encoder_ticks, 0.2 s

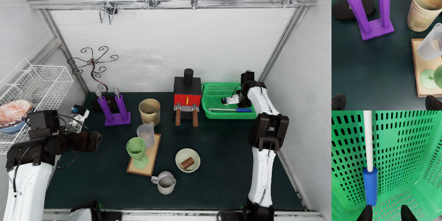R joints -9 143 135 -56 12 -99, 580 -420 87, 41 -26 -88, 91 2 42, 35. L joints 13 55 67 -62 17 20, 250 319 259, 66 -14 -74, -21 -98 -1, 94. Camera -78 14 792, 65 1 -76, 1 -100 -1
1946,3671,3582,1416,2181,925,35,2200,2676,2809,1338,2238,2275,94

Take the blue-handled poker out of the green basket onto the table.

1946,3677,3589,1422,2193,939,36,2200,2676,2809,1338,2238,2275,93
